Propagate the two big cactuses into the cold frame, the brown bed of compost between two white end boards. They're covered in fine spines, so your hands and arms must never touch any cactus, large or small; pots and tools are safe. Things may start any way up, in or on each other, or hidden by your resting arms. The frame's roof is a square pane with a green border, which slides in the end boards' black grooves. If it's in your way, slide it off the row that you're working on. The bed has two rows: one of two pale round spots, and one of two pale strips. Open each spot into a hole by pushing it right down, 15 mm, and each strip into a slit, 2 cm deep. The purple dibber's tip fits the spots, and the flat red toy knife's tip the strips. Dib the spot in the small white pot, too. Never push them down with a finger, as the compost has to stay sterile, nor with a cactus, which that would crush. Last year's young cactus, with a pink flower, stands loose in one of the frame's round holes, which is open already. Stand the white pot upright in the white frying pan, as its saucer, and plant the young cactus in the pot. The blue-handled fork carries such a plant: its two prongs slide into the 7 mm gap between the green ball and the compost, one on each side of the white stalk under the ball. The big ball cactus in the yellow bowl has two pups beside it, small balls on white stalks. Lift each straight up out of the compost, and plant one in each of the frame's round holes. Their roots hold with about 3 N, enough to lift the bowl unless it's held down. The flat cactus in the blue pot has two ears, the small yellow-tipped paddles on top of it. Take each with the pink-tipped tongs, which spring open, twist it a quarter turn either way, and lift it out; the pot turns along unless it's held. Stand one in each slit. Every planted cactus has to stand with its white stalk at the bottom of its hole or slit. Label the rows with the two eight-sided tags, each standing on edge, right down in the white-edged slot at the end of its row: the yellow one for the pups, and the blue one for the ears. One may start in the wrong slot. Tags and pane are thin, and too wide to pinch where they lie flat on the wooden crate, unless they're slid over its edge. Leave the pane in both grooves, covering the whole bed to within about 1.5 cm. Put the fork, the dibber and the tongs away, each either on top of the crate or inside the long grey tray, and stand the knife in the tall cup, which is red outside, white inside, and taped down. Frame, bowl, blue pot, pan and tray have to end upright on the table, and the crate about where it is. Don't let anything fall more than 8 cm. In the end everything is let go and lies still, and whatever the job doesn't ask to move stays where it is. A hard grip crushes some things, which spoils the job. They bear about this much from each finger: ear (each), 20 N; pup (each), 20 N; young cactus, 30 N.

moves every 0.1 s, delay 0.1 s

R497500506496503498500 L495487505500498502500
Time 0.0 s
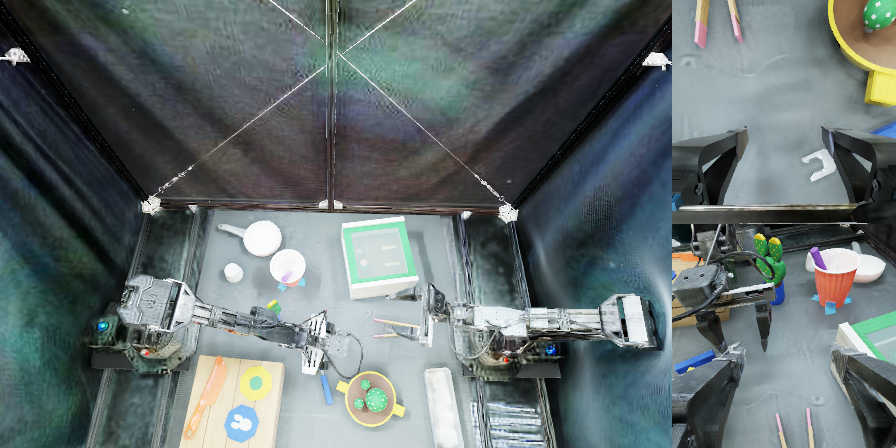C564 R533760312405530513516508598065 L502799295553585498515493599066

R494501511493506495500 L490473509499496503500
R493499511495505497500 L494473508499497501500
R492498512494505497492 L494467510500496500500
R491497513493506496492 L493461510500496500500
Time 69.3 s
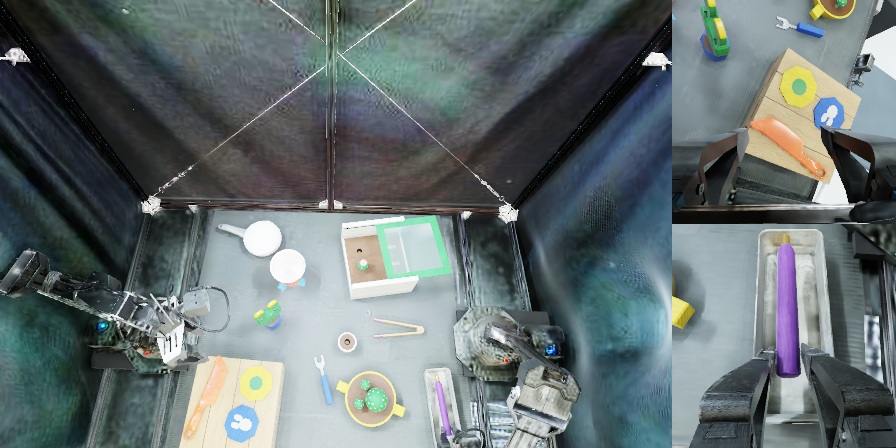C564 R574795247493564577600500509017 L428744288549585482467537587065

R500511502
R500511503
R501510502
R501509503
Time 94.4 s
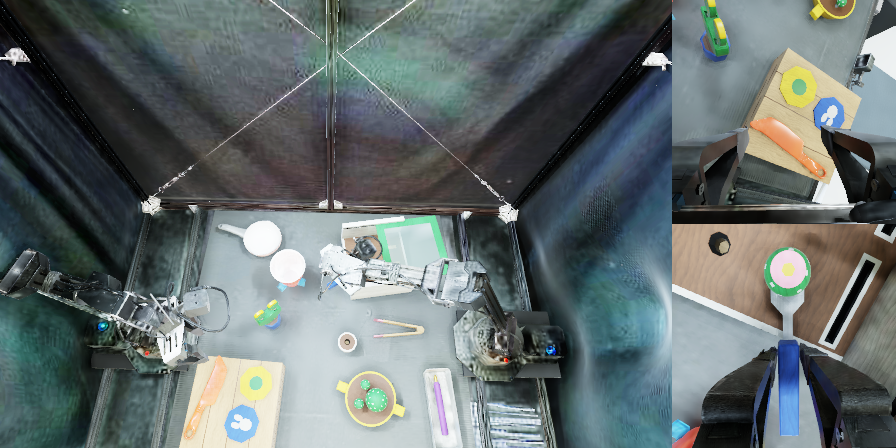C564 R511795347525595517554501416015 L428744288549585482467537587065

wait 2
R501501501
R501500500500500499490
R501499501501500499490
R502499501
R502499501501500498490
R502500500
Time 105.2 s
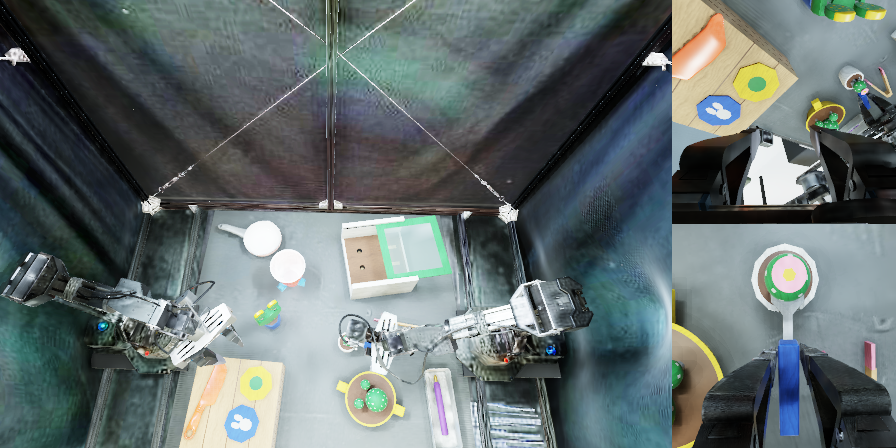C564 R525794296465593509525500597015 L445743285542590486426525437044

R497499499
R497497500
R497498500
R498498499
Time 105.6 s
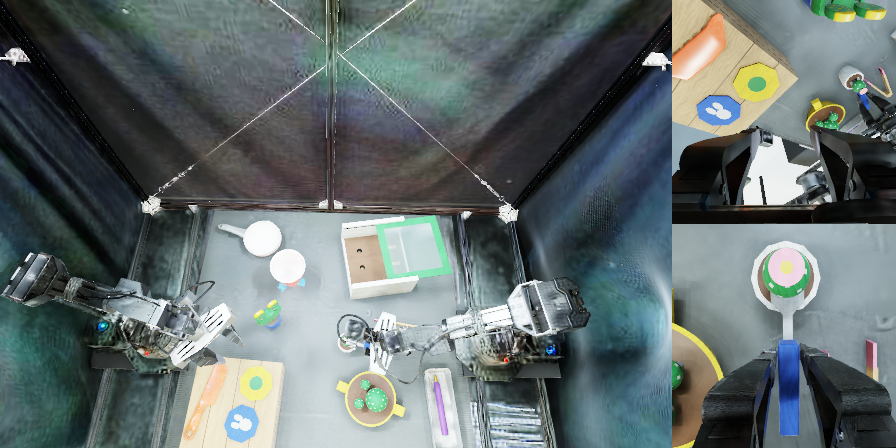C564 R525794296467594509525500597015 L445743285542590486426525437044

R498498500
R498498500
R498498500
R498499500
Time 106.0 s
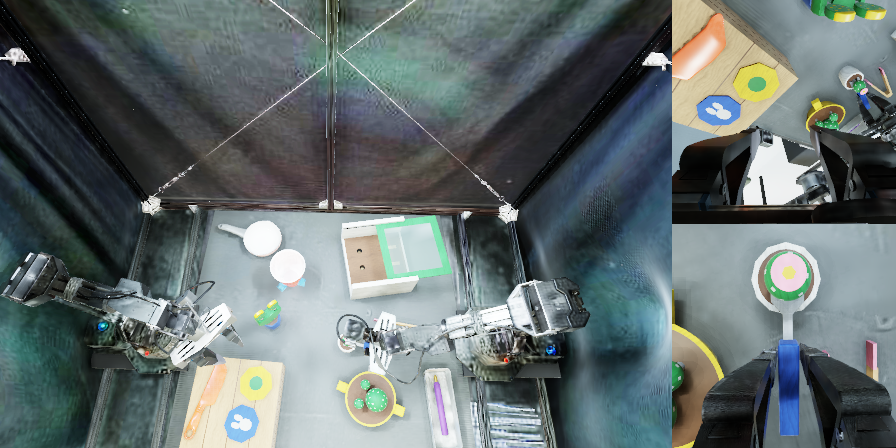C564 R524794296467594509526500597015 L445743285542590486426525437044

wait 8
R502499499
R504499498
R506500498
R507500498
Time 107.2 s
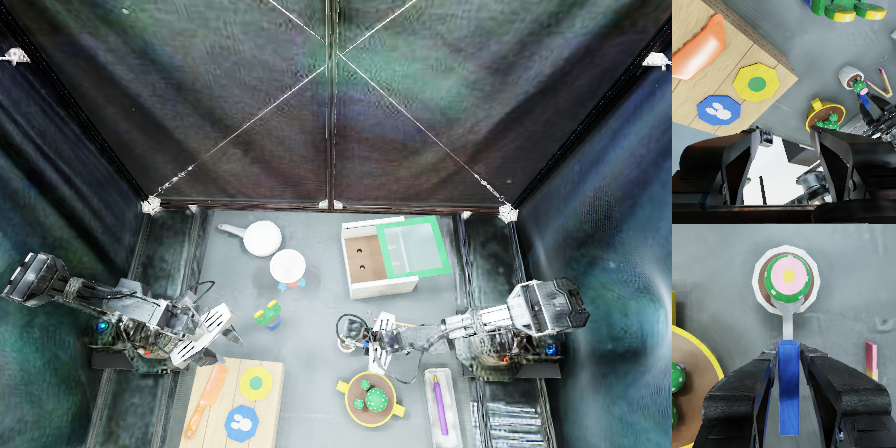C564 R524794296467594509526500597015 L445743285542590486426525437044

R508500498
R508500497
R510500496
R512500496
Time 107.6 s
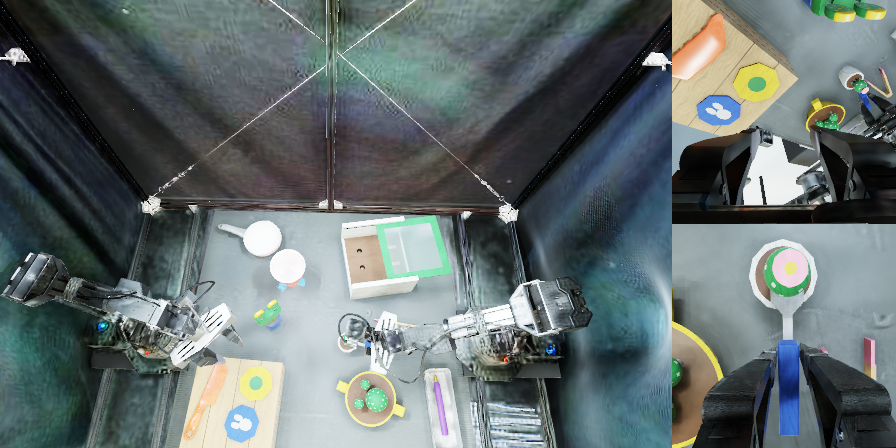C564 R526794296467594509526500597015 L445743285542590486426525437044

R509500495
R509501495
R511501495
R512501495
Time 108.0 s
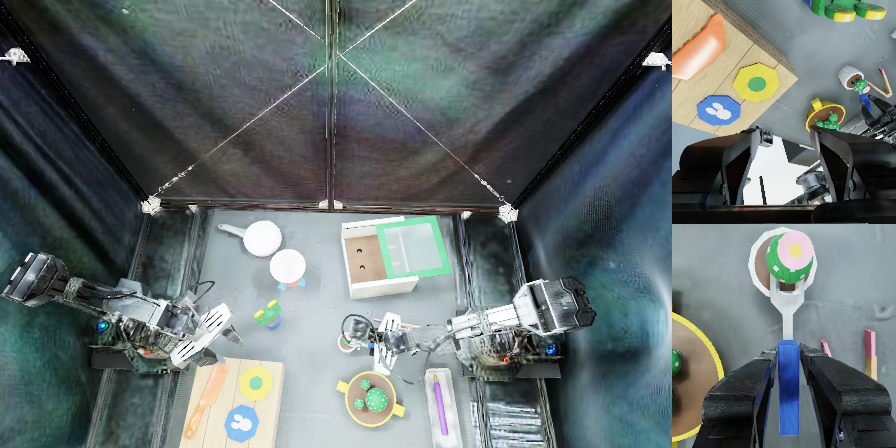C564 R528793296467594509526500597015 L445743285542590486426525437044

R509501496
R506502496
R504502497
R505502497
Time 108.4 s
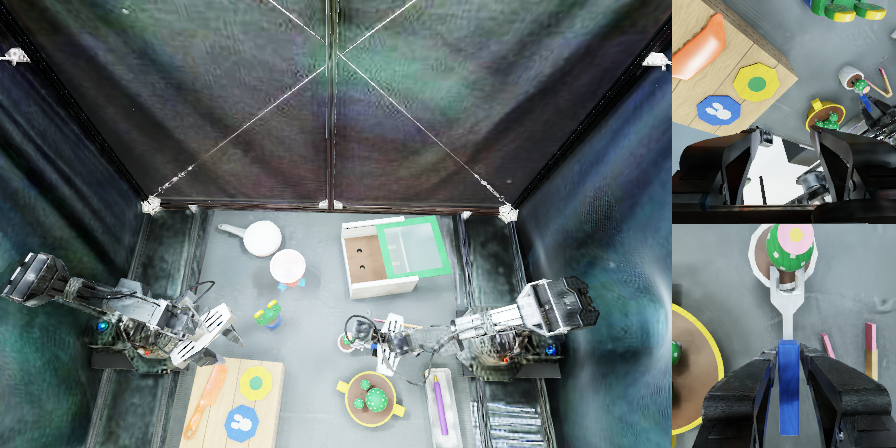C564 R529793295467594509526500597015 L445743285542590486426525437044

R504502497
R504502497
R503501498
R502500499
hold
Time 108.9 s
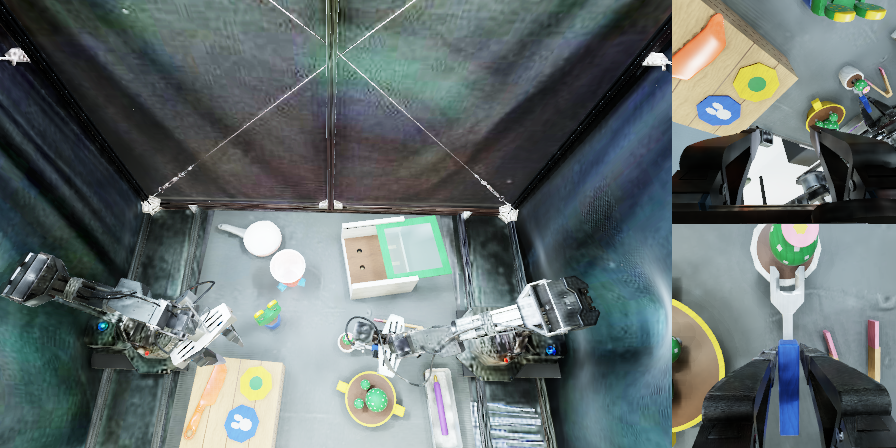C564 R530794295467594509526500597015 L445743285542590486426525437044

hold
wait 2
R506495499499500498490 L512507498499498502500
R511489498499500496490 L524514494499495504500
R511483497 L532519493498493505500
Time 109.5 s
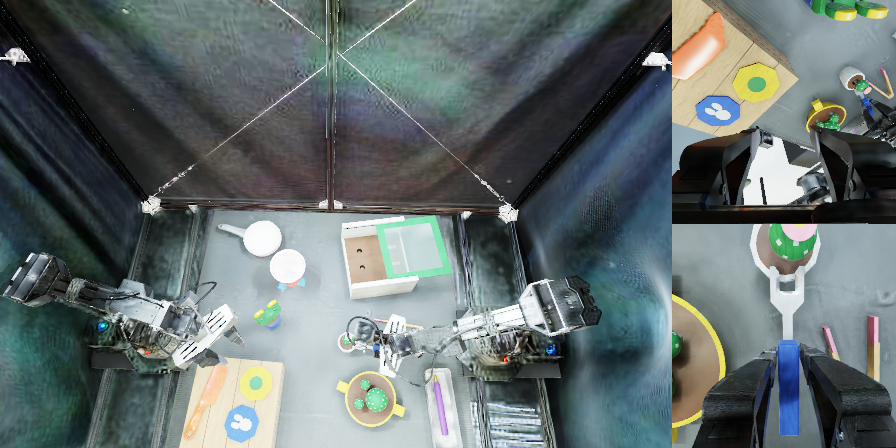C564 R532793294468594508526500597015 L447745284541590486427523436044

R508480497 L534521493498492505500
R504478497 L535520494498492504500
R506483496499494501490 L534520494498492503500
R510488496499490500490 L534520494498492503500
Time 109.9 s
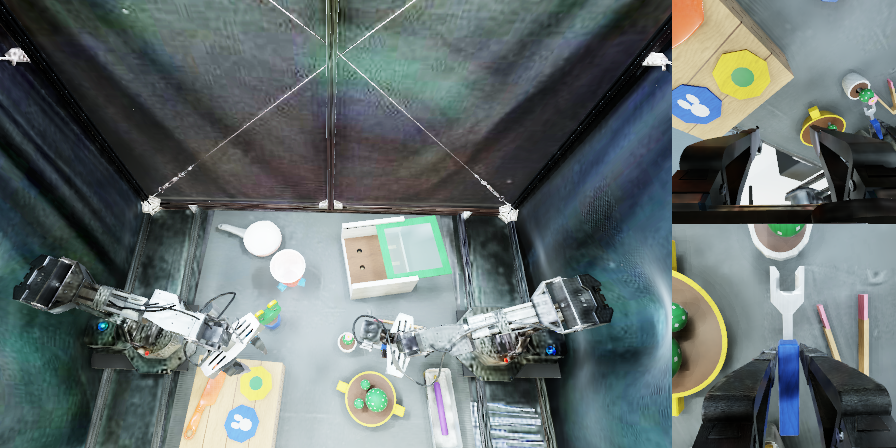C564 R536787294471595508525500597015 L458753282535593488431517430044

R514492496500488500490 L534520494498492503500
R516498497500487499490 L534520494498492503500
R514501496500486499490 L534520494497492502500
R513503496500486498490 L534519495497492502500
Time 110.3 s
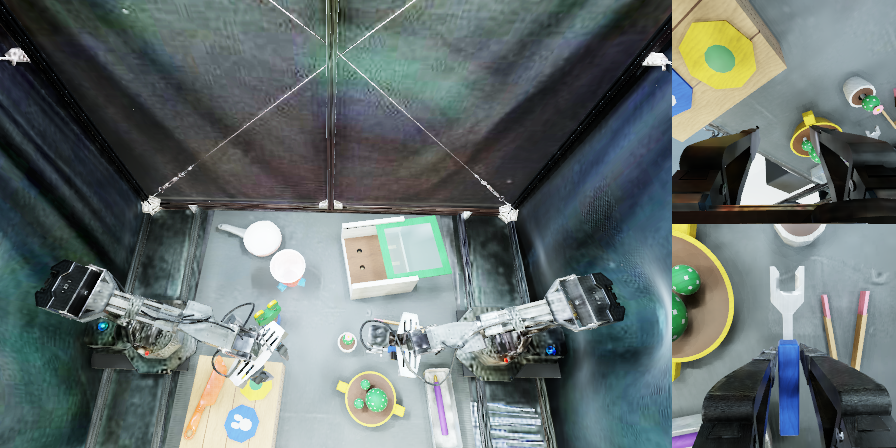C564 R540784292469595503510500600015 L470762279531595490437512423044

R511505496500486498490 L534519495497492502500
R509505497499486499490 L534518495498492502500
R508505498499486500490 L533519494497492501500
R505506497499487500490 L532519493497492501500
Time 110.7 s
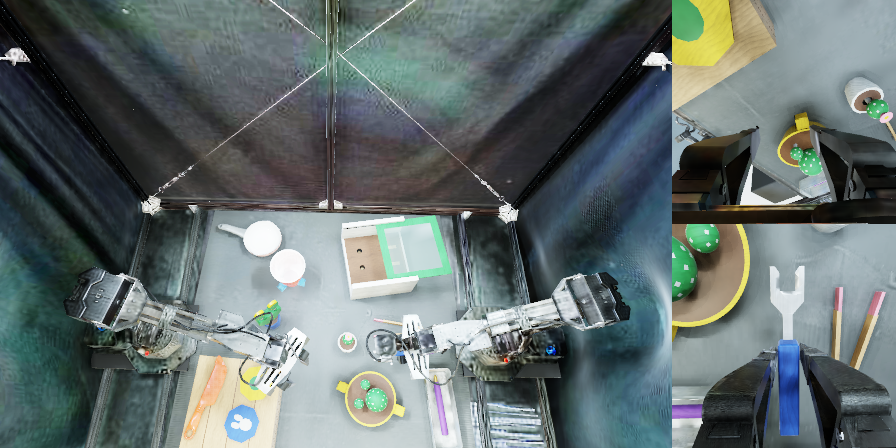C564 R545785290470595497490500599015 L482771277527596490444508418044

R503507495499487500490 L532519494497492501500
R501507493500487499490 L533518495497492501500
R500507493500487499490 L532517494497492500500
R498507493499488499490 L529514496497492500500
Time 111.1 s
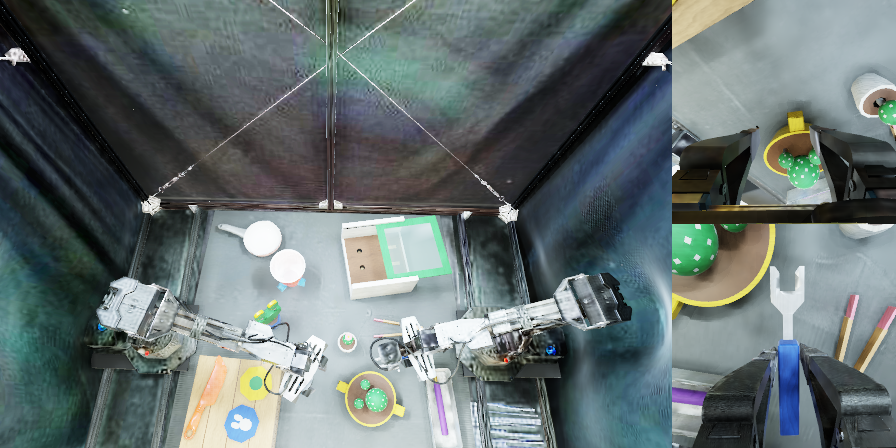C564 R546786288470595493474500597015 L492780274525596490450504413044

R498507493499490500490 L524510497497493500500
R498506494499492500490 L521505497498494499500
R498506496499494499490 L515501499498496498500
R499505497499495499490 L512499499498497498500
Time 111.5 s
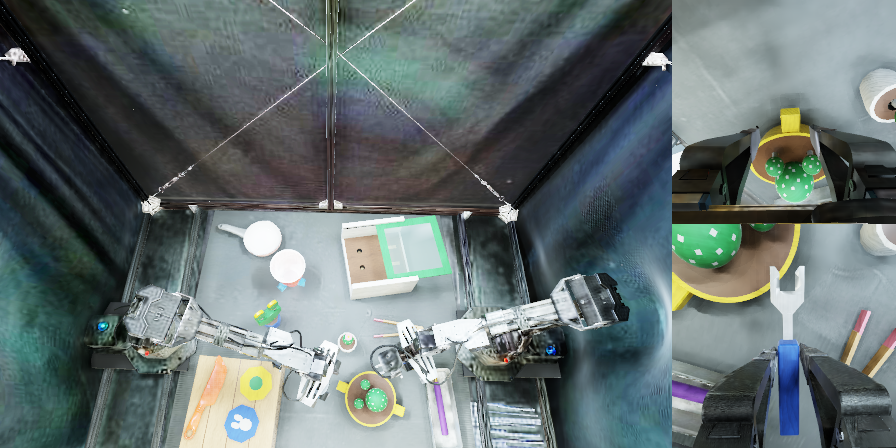C564 R545788286471595488460500592015 L501789272523597490458501409044

R499505497500496499490 L512497499498497498500
R498504498500497499490 L510496499498496499500
R499505498500497499490 L509494500498497498500
R499504497499497499490 L508494500499497498500
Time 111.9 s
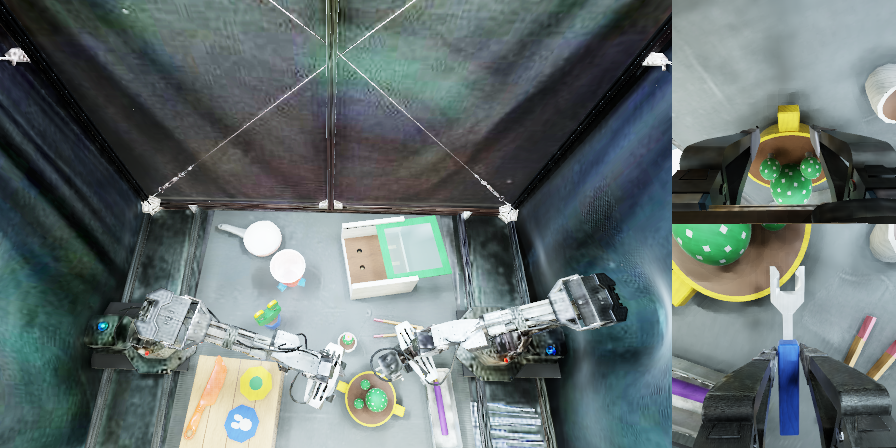C564 R545789285472595487456500590015 L504792272523597490460500408044

R498504497499497499490 L509493500499497498500
R498503497499497499490 L509494500498497498500
R498503498 L507492499498498498500
R498502499 L505490501499498498500
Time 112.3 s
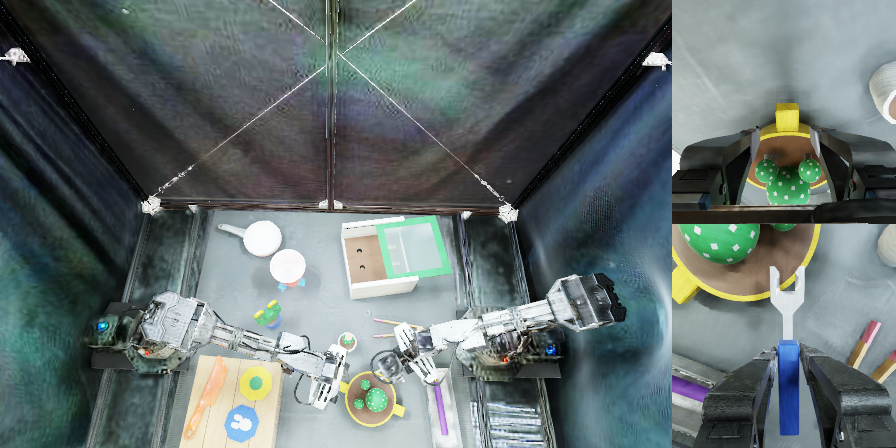C564 R545789284473595485453500588015 L506793271523597490462500408044

R498501500 L503488501
R498502500 L502488501
R498502500 L502488501
R498501501 L502488502
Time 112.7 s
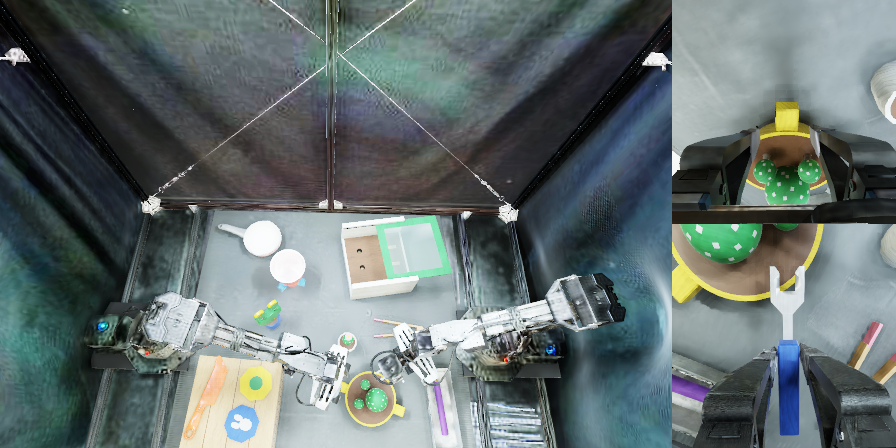C564 R545790284474595485452501588015 L507794271523597490462499407044

R498499500 L501488501
R498499500 L502489501
R498499500 L501491501
L500495500
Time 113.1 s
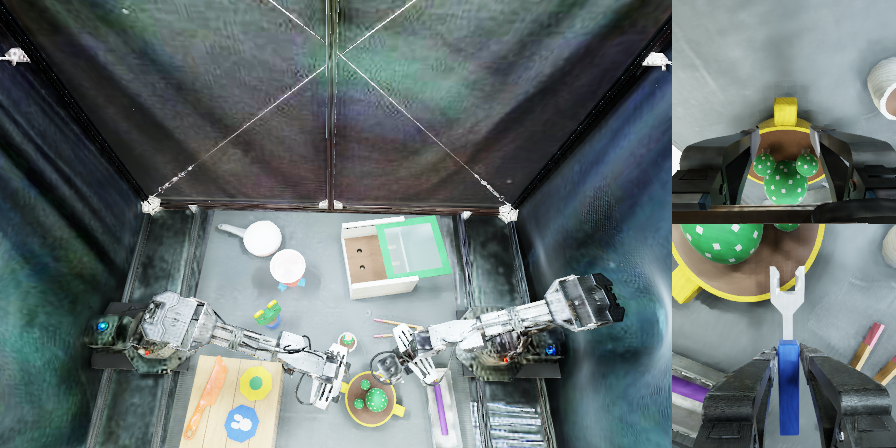C564 R545790284474595485452501588015 L507792271524597490463499407044

L501498501
hold
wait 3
L499505499
L499510499
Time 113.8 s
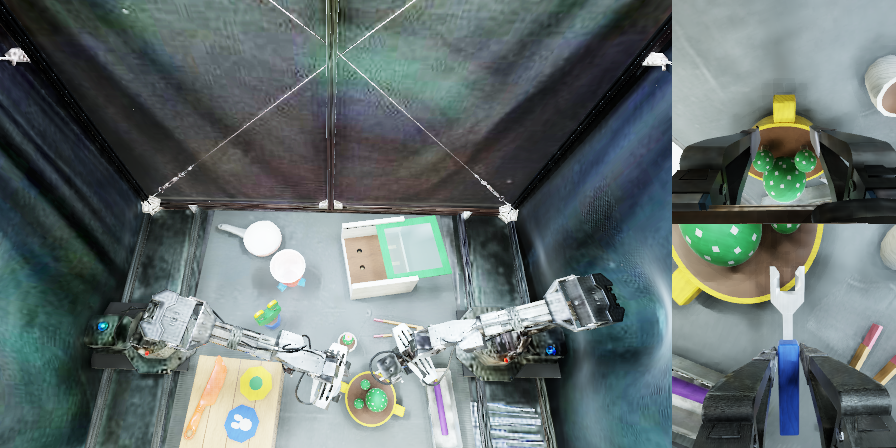C564 R545790284473595485452501588015 L508791271525596490463500407044

L498516499
L496522500500499502500
L496523500
L496524500
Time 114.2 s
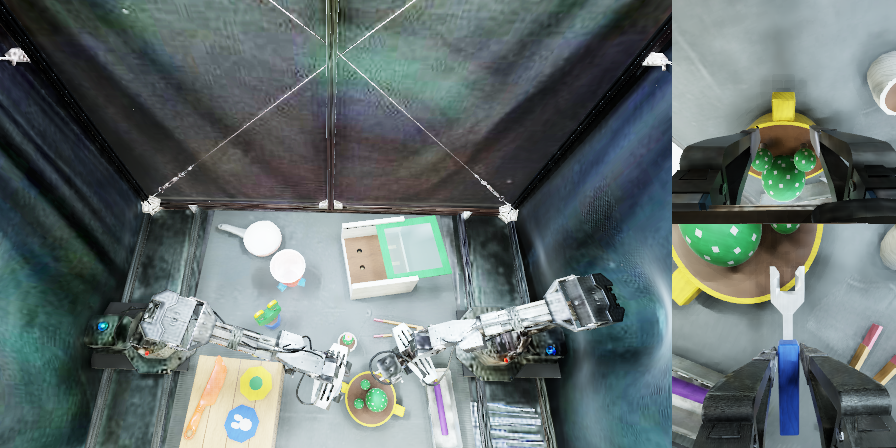C564 R545790284473595485452501588015 L509792271527596489464500407044

L496522500
L496521500
L496521500501500503500
L497521499
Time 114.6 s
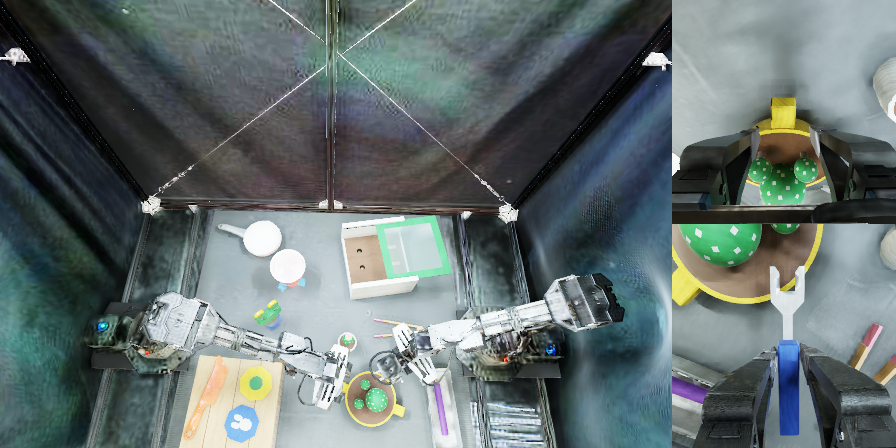C564 R545790284473595485452501588015 L509796271527596489464500407044

L496519499
L496515499
L495513499
L495512500
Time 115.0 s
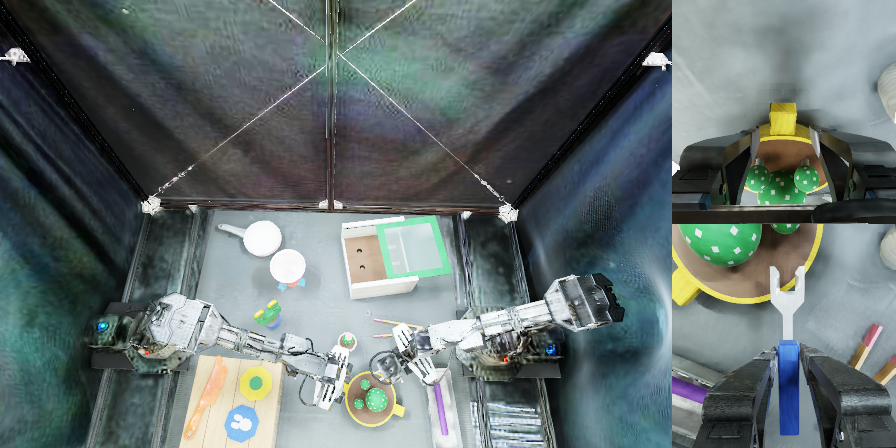C564 R545790284473595485452501588015 L510798271527596489465500406044

L495511500
L495511500
L496509499
L497505499
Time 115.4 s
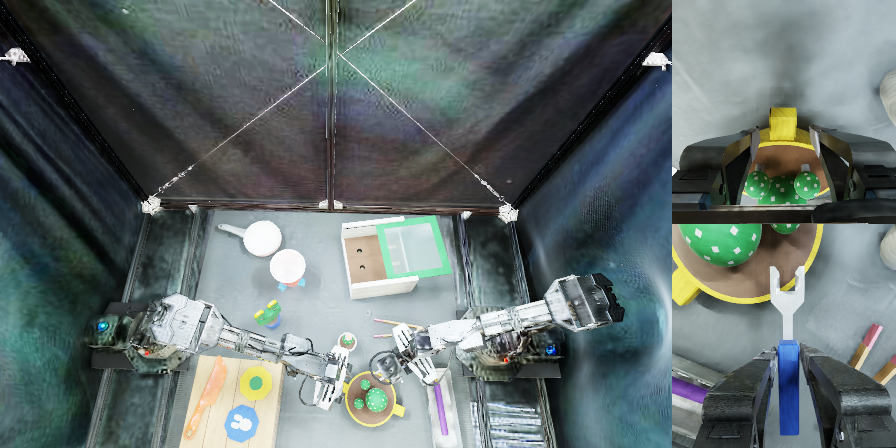C564 R545790284473595485452501588015 L509800271526596490465500407044

L498503500
L498503500
hold
hold
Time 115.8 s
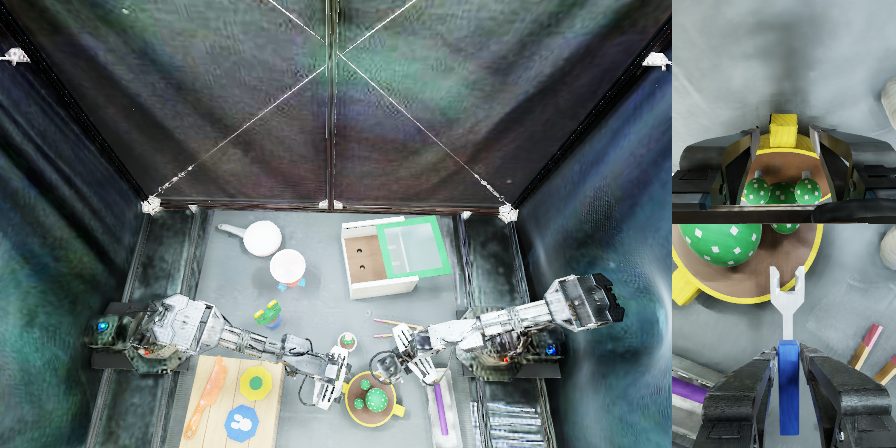C564 R545790284473595485452501588015 L509801271525596490465499406044

hold
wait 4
L500500499500500500460
L500500500500500500460
L500499500500500500471
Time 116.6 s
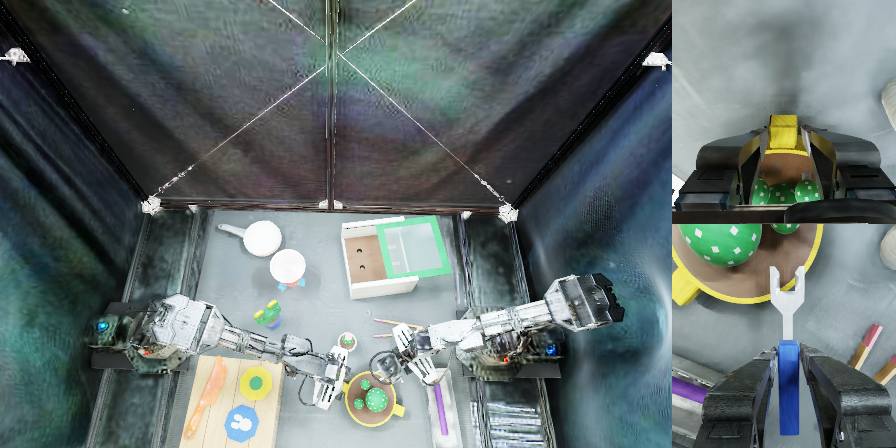C564 R545790284473595485452501588015 L509801271525596490465499406026

L500500499500500500477
L500500499500500500476
L500499499500500500476
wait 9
R498501499
R496503498
R494504497
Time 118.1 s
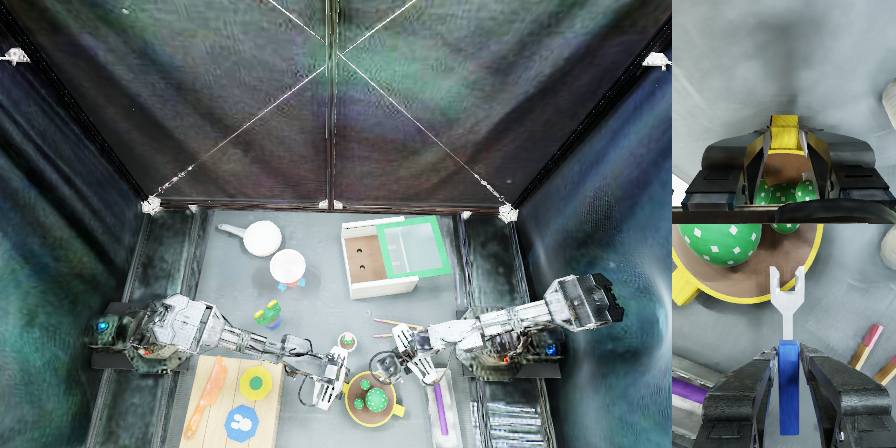C564 R545790284474595485452501588015 L509801271525596490465499406024

R493504496
R492503495
R492502494
R493503494
